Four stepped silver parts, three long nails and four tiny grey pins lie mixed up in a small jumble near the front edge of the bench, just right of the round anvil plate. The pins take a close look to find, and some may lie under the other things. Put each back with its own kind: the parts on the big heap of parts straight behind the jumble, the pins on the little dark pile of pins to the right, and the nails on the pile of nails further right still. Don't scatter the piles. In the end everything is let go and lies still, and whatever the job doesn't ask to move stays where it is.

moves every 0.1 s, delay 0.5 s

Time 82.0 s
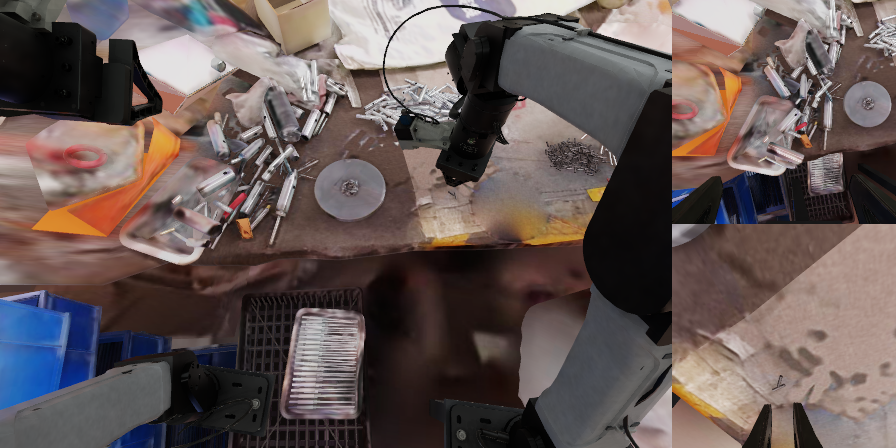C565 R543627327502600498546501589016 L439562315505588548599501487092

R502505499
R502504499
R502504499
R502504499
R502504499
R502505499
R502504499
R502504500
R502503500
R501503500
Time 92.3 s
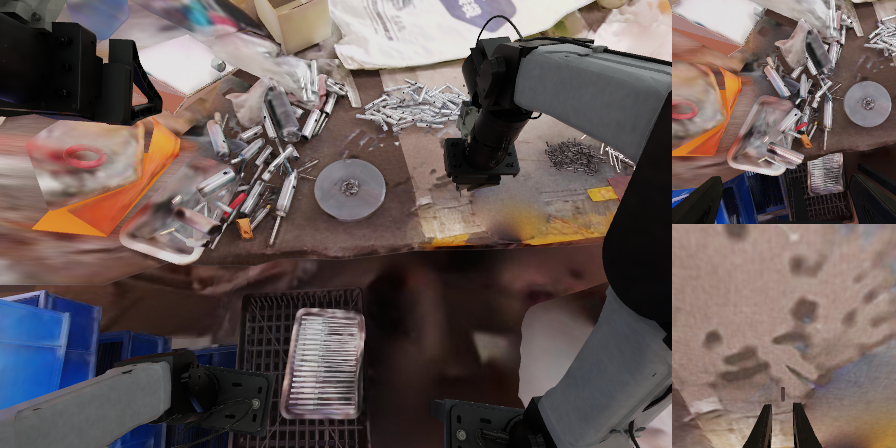C565 R548632327501600499600499497016 L439562315505588548599501488092

R505528491491502499500
R505528491491502499483
R505529491491502499483
R506529491491501499500
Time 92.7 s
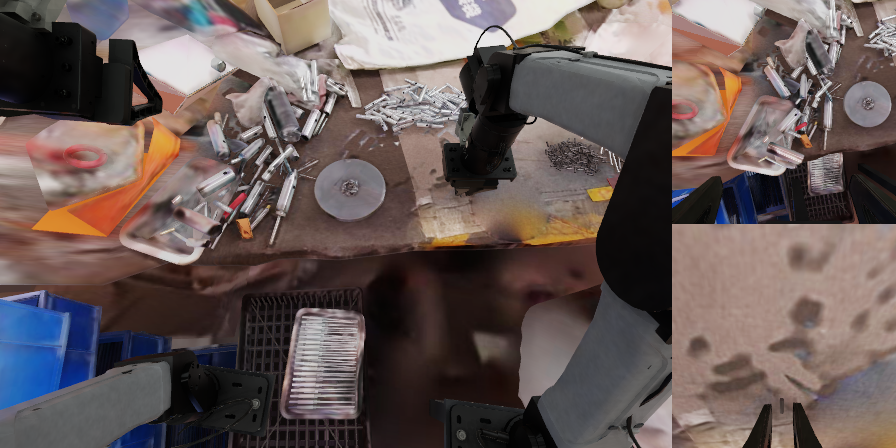C565 R549635326501600496600499497016 L439562315505588548599501488092

R506528490491501499500
R506528490491501499500
R506528490491501499500
R506529490491501499499
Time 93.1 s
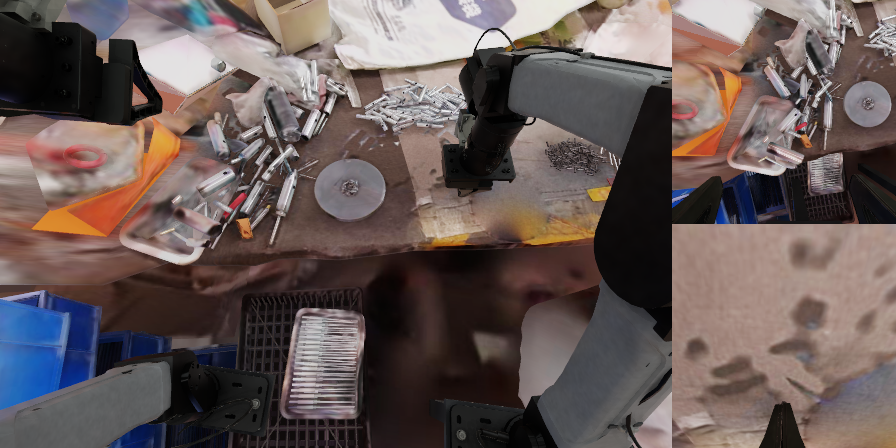C565 R548635326500600496600499496002 L439562315505588548599501488092

R506529490491501499499
R506528490491501499499
R506529490491501499499
R502510495495500499499
R498491500500499499499
R499485500
R500479502
R511470510
R522465517504500500499
R543469524506500500499
R562475527506500499499
R572484527505500499499
R572494526503498499499
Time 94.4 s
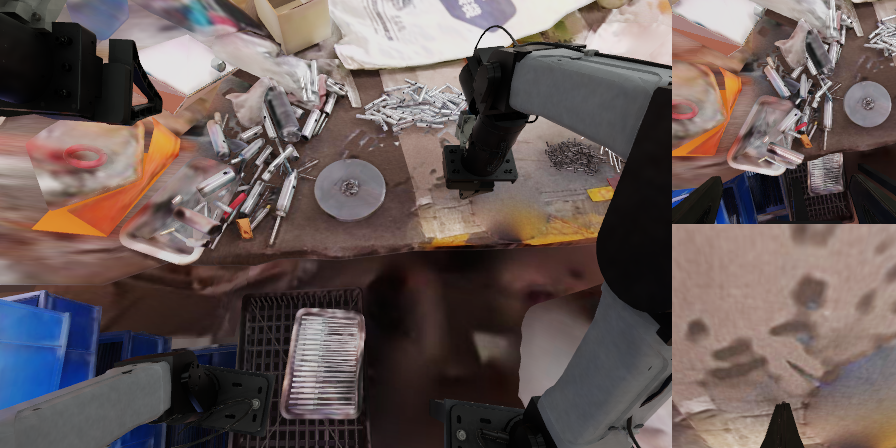C565 R548633324501600493600499496001 L439562315505588548599501488092

R571509523499497499499
R571518521497497499499
R569523520498497499499
R568524520499497498499
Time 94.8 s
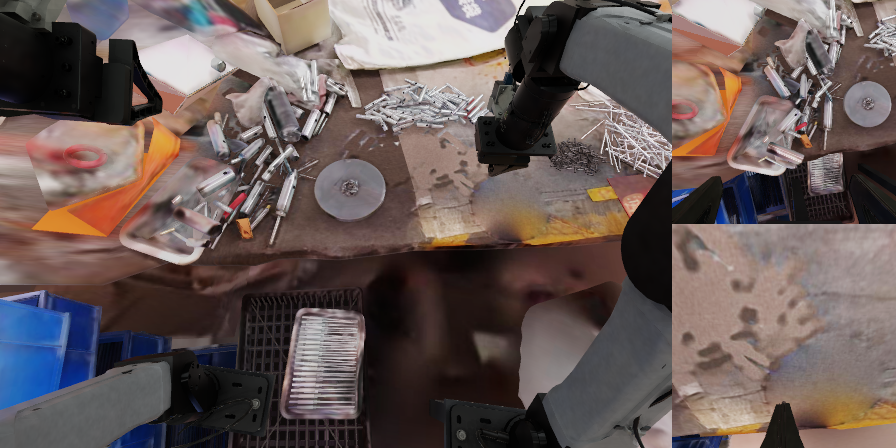C565 R564620331500600501600500491001 L439562315505588548599501488092

R557527515499497499499
R548531512498497499499
R532532506497497500499
R521531502497498500499
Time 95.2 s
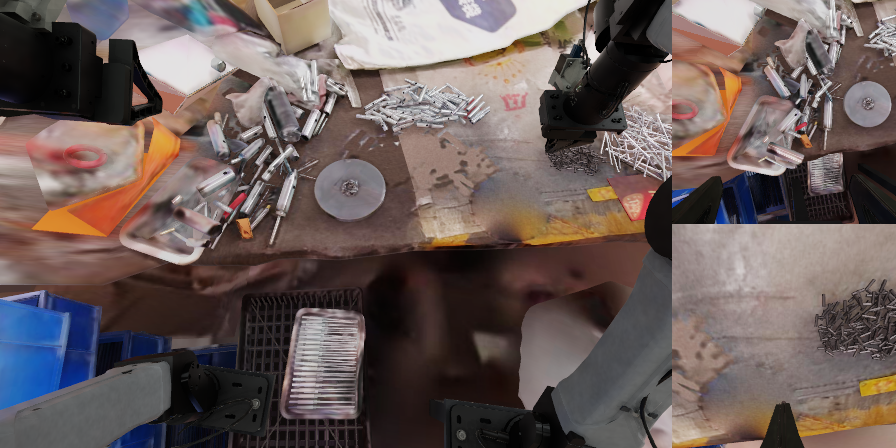C565 R587621339502600503599499488001 L439562315505588548599501488092

R512524500497498500499
R509518500497498500499
R508517498496499500514
R508516498497499500508
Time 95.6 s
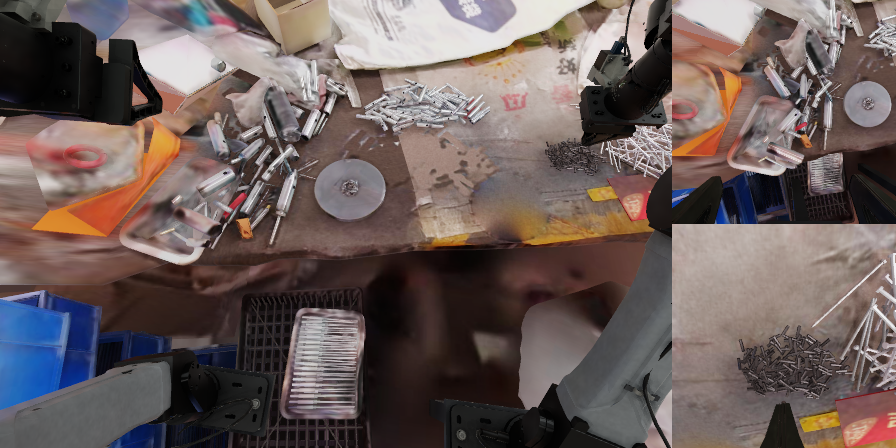C565 R602625344503600505599498487001 L439562315505588548599501488092

R504502500499498499500
R501488502501497498500
R497475497505497498500
R496461492509498498500
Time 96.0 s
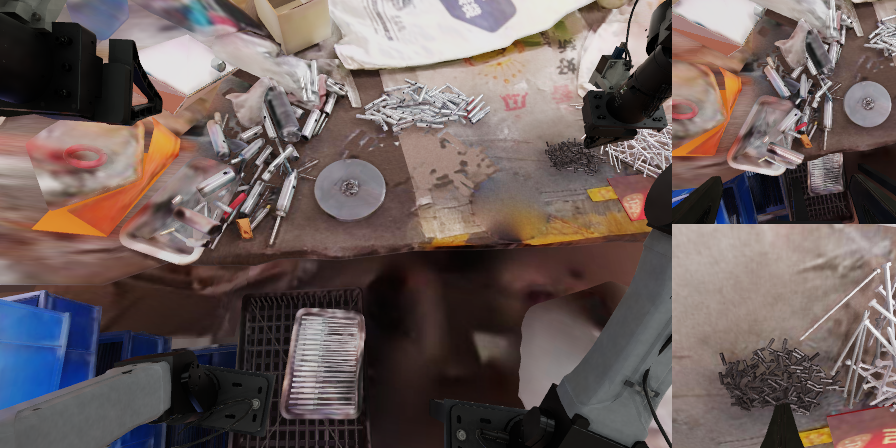C565 R604628345503600505599498488005 L439562315505588548599501488092

R486447481512498498540
R477442472513498499540
R469449464511499500540
R466456463511499501540
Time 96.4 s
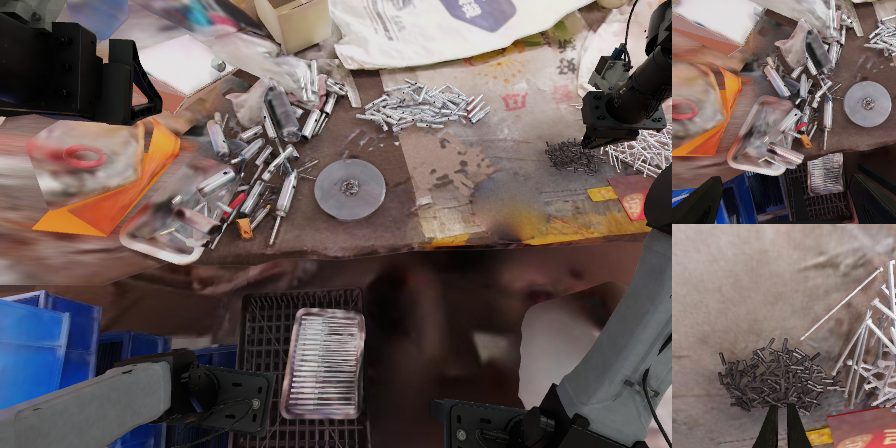C565 R604628344503600505599498488008 L439562315505588548599501488092

R464463462510499502532
R465465461509500502513
R466465463509501502500
R467465464510501502500
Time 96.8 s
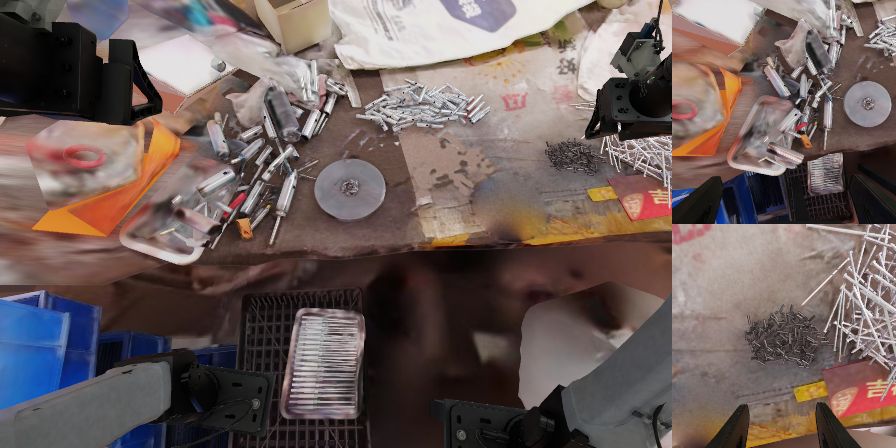C565 R598609335507598519599495489059 L439562315505588548599501488092

R472470470510501502500
R476475474509501502500
R484484483508501502500
R489490490508501502500
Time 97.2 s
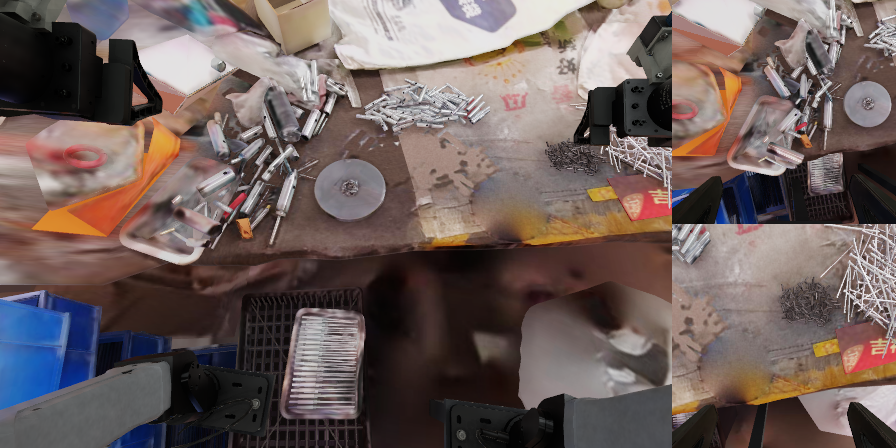C565 R588596323507595530599496490091 L439562315505588548599501488092

R495497497505501502500
R497502500
R498505502
R499506502
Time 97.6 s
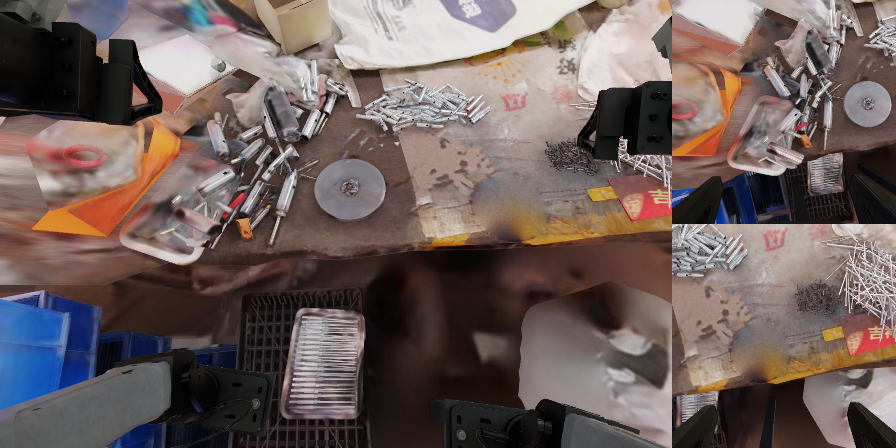C565 R578582312508589545599497489091 L439562315505588548599501488092

R499505502
R499505502
R499505503
R499504503
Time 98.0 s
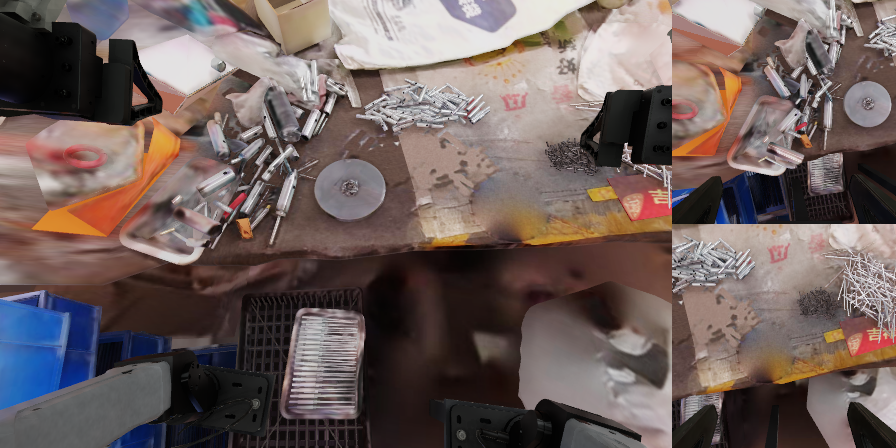C565 R577580311508587549599498488091 L439562315505588548599501488092

R500504503
R500504502
R500504502
R500504502
R500504502
R500504502
R500504502
R501504502
R501504502
R501504502
R501504502
R501504502
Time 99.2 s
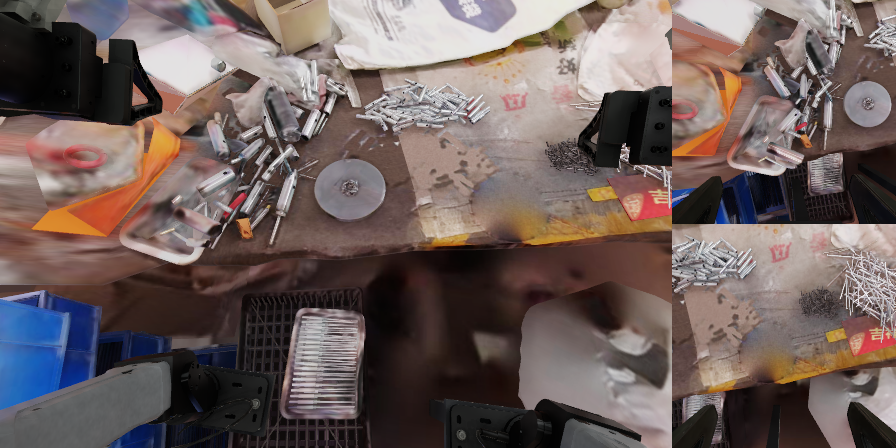C565 R576580311507587549599498488091 L439562315505588548599501488092

R501504502
R501504502
R501504502
R501503501
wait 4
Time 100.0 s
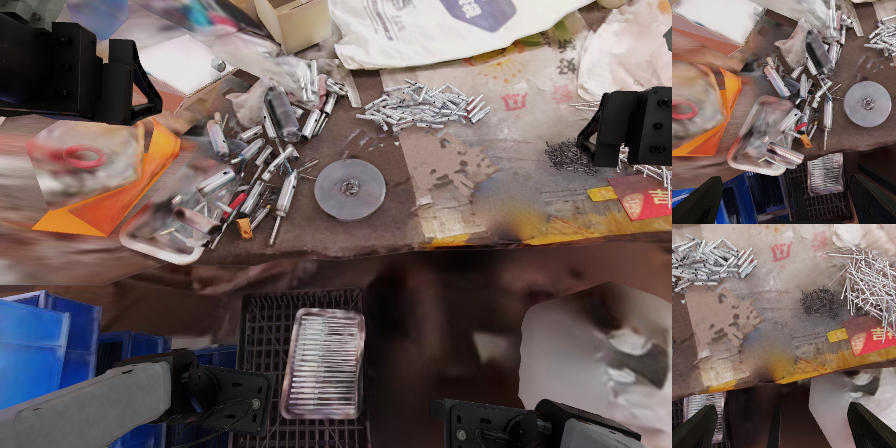C565 R576581311507587549599499488091 L439562315505588548599501488092

hold
hold
hold
hold
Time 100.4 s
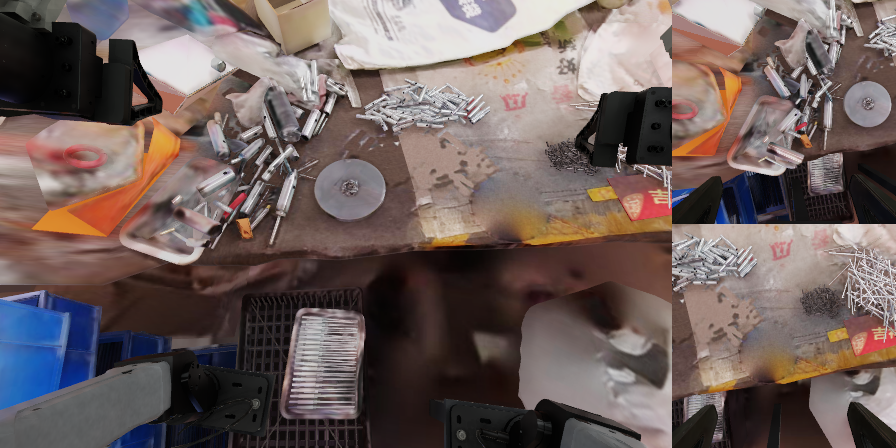C565 R576581311507587549599499488091 L439562315505588548599501488092

hold
hold
hold
hold
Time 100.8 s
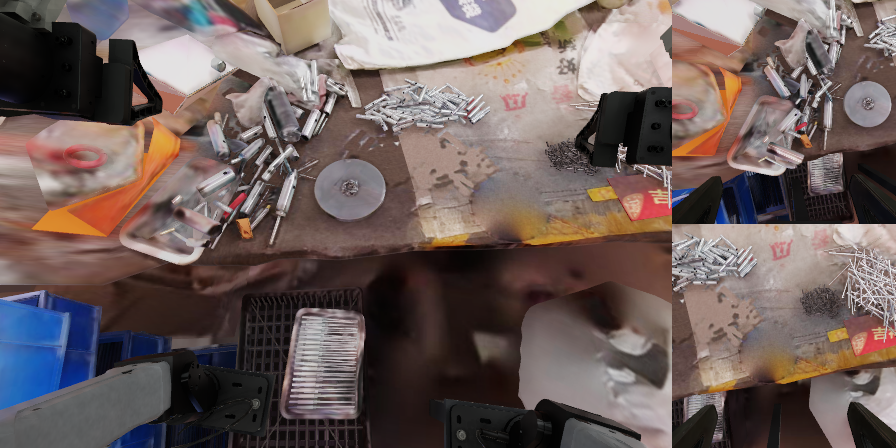C565 R576581311507587549599499488091 L439562315505588548599501488092

hold
hold
hold
hold
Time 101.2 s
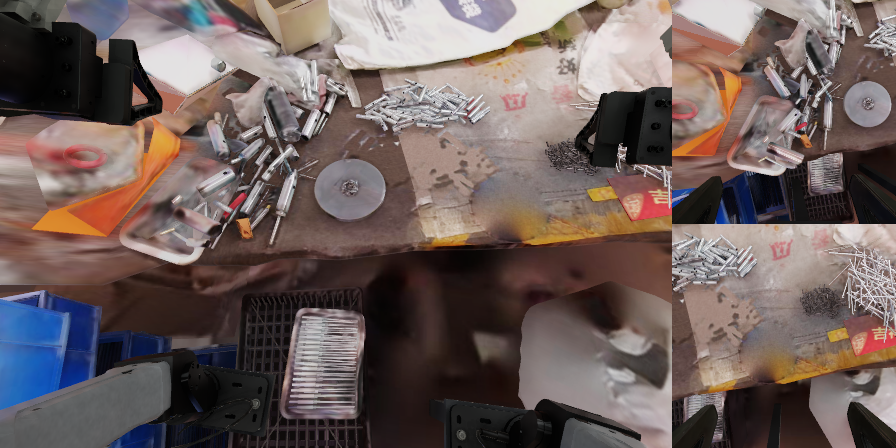C565 R576581311507587548599499488091 L439562315505588548599501488092

done
